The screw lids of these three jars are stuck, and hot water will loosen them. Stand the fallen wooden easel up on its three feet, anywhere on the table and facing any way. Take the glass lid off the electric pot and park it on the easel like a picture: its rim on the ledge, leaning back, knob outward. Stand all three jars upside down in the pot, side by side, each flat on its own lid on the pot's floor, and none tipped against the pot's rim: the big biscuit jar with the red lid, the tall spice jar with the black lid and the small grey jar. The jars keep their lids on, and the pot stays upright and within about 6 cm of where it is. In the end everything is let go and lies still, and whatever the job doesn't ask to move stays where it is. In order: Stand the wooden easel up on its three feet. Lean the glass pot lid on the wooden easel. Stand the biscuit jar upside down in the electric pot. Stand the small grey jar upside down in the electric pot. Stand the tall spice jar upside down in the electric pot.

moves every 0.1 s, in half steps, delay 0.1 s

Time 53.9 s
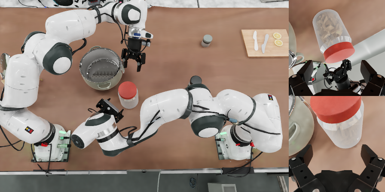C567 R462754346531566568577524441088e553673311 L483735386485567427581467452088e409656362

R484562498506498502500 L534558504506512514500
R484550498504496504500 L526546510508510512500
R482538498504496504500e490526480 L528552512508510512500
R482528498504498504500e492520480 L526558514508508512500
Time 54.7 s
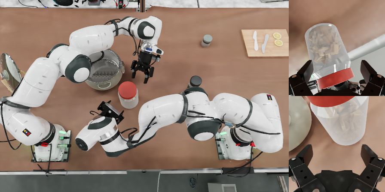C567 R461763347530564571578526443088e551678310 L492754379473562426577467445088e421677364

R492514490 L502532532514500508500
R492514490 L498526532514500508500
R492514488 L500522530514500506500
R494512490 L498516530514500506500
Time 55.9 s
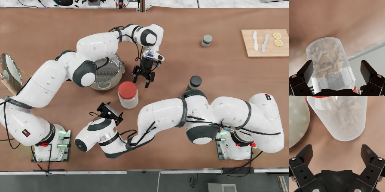C567 R459765346529565570577528442088e551680307 L492765379471560426577468445088e423687365

R504494502 L498496534516500504500
R504494504 L498496532516500504500
R504494502 L498496532516500504500
R504496502 L500496526512498504500
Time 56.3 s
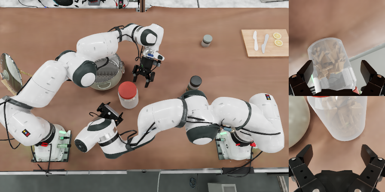C567 R459765346530565570577527442088e551680307 L492765381470563428577470443088e424687364

R504496500 L502496518508498502500
L502498508
hold
R504502500
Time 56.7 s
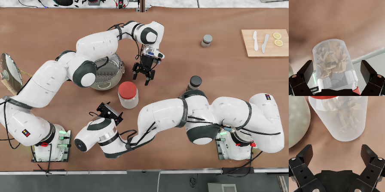C567 R459764346529565570577527442088e551679307 L492764383470565430577473442088e424687364

R504502500
R504502500
hold
hold
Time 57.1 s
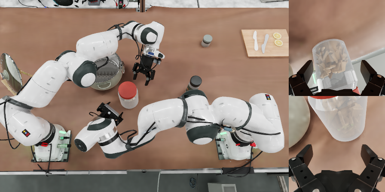C567 R460765346530565570577526442088e551679307 L492764383470565430577473443088e424687364

hold
hold
hold
hold
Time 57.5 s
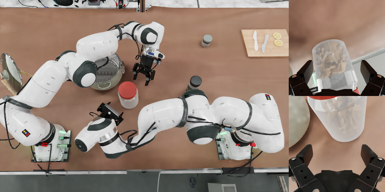C567 R460764346530565570578526443088e551679307 L492765383470565430577473443088e424687364

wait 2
R502504504 L496502498
R504508508 L494504494
R510516514 L486514486
R516522520 L480518480
R522528526 L470520472
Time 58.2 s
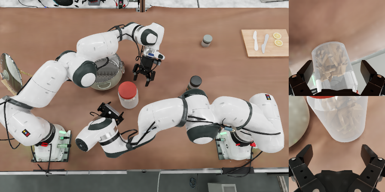C567 R461766347530565570578525443088e551678308 L493768382471565430578473443088e423686364

R526530528 L462516468
R528530530 L458512466
R526528528e508476504 L454510466
R526524528e508476500 L454508468
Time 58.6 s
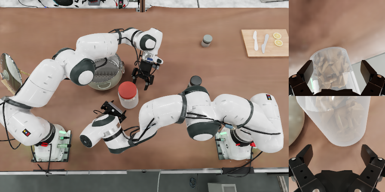C567 R464772352530566569578525442088e552676310 L490774378471565430579474444088e422681365

R526522526 L456508468
R524514520 L458502470
R522508514 L460498470
R520504512 L462492472498502498500
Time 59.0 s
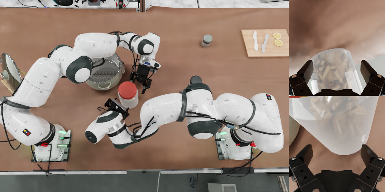C567 R468775357530565570578525443088e553674311 L486777374470565430578475443088e420676364

R520502514502502500500 L464488474498502500500
R520502518e504486494 L466488474496504500500
R518502522502504500500e504490492 L468488474494504500500
R518500526 L468488474494504500500
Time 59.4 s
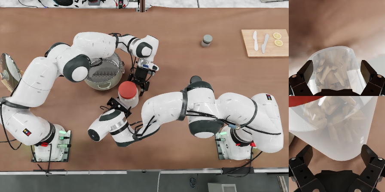C567 R471776359531566569577525442088e554672311 L483778371469564430578475443088e419672364

R518500532506502498500 L468490468492504502500
R522500536508504496500 L466490466492504502500
R524500540508504494500 L464490462490504504500
R528500546508506494500 L460490458488504506500
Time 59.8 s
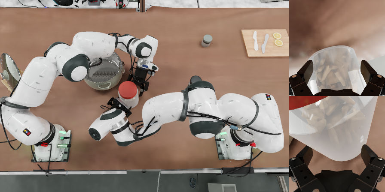C567 R471776359530566568577525442088e554671311 L483778371469565430578475442088e419672364

R530500550510506492500 L458492454488506506500
R532500552510506492500e498506492 L460490452488506506500
R534500554510506492500e498506490 L458490450488506506500
R536500556510506492500 L458490448486504508500
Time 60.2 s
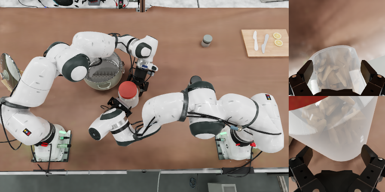C567 R471776359530567568577525441088e554671310 L482778371469565430577475442088e419671364

R536500556510506490500 L460490448486504508500
R536500556510506490500 L460490450486504508500
R536500556510506490500 L460490450486504508500
R536500556510506490500 L460490450486504508500
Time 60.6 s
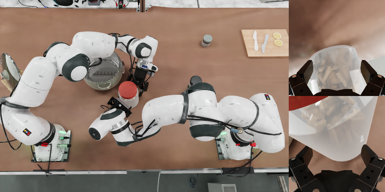C567 R471776359530567568577526441088e554670308 L482778371469565431577475442088e419671364

R536500556510506490500 L460490450486504508500
R536500556510506490500 L460490450486504508500
R536500556510506490500 L460490450486504508500
R536500556510506490500 L460490450486504508500
R532500550510504492500 L464490454488504506500
R528500544508504492500 L468488460488504506500
R522498534508502494500 L474486468490502504500
R516498526508502494500 L480486476492502502500
R514498524508502494500 L482484478492500502500
R510496518506500496500 L486484484494500500500
R508496514506500496500e498504478 L490482488
R504496508506498498500e498504474 L492482494496500498500
R502496504506498498500 L496482496
R498496498506496498500 L498480500498498496500
R494494494 L502480506
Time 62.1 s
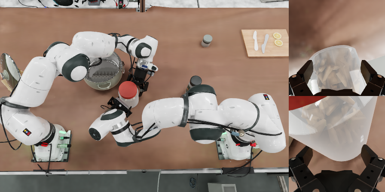C567 R471776359530566569577526442088e554670306 L482778371469565431577475442088e419671364

R494494494 L502480506
R492494492 L502480504
R492494492 L500480504
R492494494 L500480504
R492494494 L500480504
R492494494 L500482502
R492496494 L500486500
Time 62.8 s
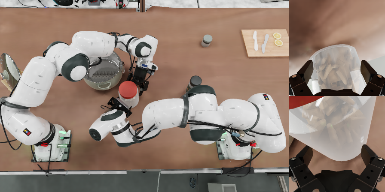C567 R471776359530565570577527442088e554670306 L483777372470566431578475442088e418671364

R494498494 L498490494
R496500496 L498496492
L498500494
L498502496
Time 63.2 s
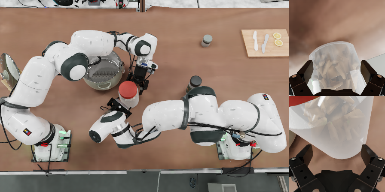C567 R470775358529565570578527443088e554670305 L483775372470565430577473443088e418670364

L498504498
L496504498
L496504500
R496502500 L498504500
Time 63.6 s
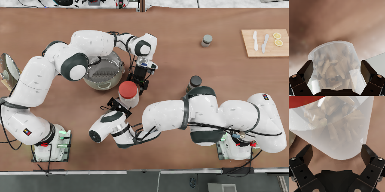C567 R470775358529565570578527443088e554670305 L483775371470564430577473443088e418670364

R496504500
R496506500
R498506500
R498506500
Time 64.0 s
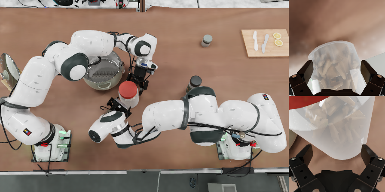C567 R470775358529564571578527443088e554671305 L482775371470564429578473443088e418670364

hold
hold
hold
hold
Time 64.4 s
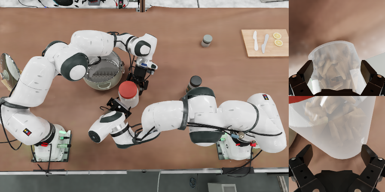C567 R470776358529564571578527443088e553672305 L482775371470564429578473443088e418670364

hold
R504500502 L498502498
R508500506 L496502494
R512500512 L492502490500500502500
R516500518500502498500 L488502486
R522500524 L484502480498502504500
R526502532500504496500 L480502474496504504500
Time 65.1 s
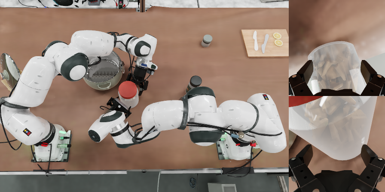C567 R470776359530564570578527443088e553672305 L482776371470564429578473443088e418670364

R526502532e504490496 L480502472496504506500
R530500538502504496500e504490496 L476504468494504506500
R530498542504504496500 L474504464494504508500
R532498546506504494500 L470504460492506508500
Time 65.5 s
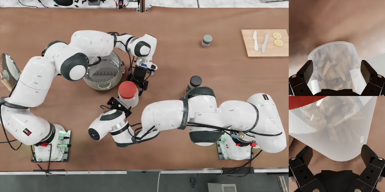C567 R471776359531566569577525441088e553672305 L482776371470564429578473443088e418670364

R536498550506504494500 L468504458492506508500
R538498554508504494500 L466506454490506510500
R542500560508504492500 L462506450490506510500
R544500562508504492500 L462506448490506512500
R544500562508504492500e504492494 L462506448490506512500
R544498562508504492500e504492494 L462506448490506512500
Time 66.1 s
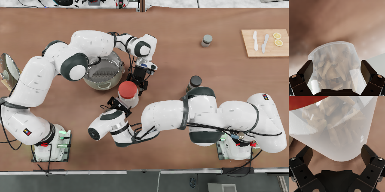C567 R471776359531566568577525441088e553672304 L482776371470564429578473443088e418669364

R544498562510504492500 L462506448490506510500
R544498562510504492500 L462506448490506510500
R544498562510504492500 L462506448490506510500
R544498562510504492500 L462506448488506512500
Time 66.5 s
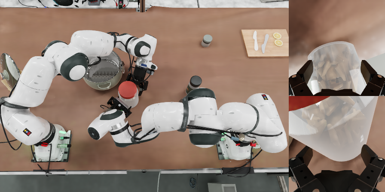C567 R471776359531566568576525441088e554672303 L482776371470565430578473443088e418669363

R544498562510504492500 L462506448488506512500
R544498562510504492500 L462506448488506512500
R544494562510504492500 L462502448488508512500
R544490562510504492500 L462498448488508512500
R544480564510504492500 L462488446488508512500
R546470564510504492500 L460476446488508512500
R546454566510504492500 L460462446488508512500
R546438568512504490500 L460446444486506514500
R548410568516500488500 L460418444482504516500
R550386568520498484500 L462394442476502520500
R552362568526494480500e534434474 L464370440470496524500
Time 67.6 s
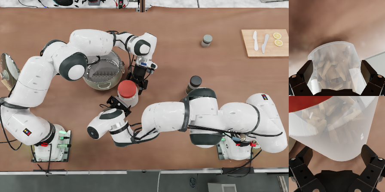C567 R470771359531566569577525442088e554670302 L481770371470564429577473443088e417667363

R554384570526496482500e530442476 L468394442472496522500
R558376574530494482500 L472388446470494524500
R560370576530492482500 L478382446468492524500
R560390576528496484500 L482404448472494522500
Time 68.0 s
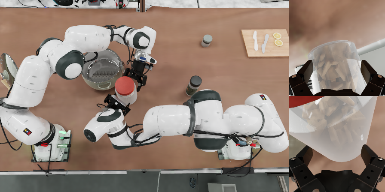C567 R469758358530560574581525447088e557665298 L479757370469557424581473447088e415664363

R560378580530494484500 L484390450470492522500
R558366582532492484500 L486378450470492522500
R556386582530494486500 L486398450472494518500
R556374582532492484500 L488386450470494520500
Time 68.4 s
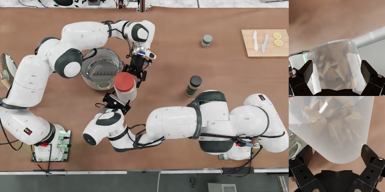C567 R470745358529553579585525453088e559661296 L479744370471550418585474454088e414663364

R548370588534490484500 L484380454468494520500
R546392588530492486500 L484400452470496518500
R540386592532490488500 L480394456468494518500
R520390604536488488500 L464398466464492518500
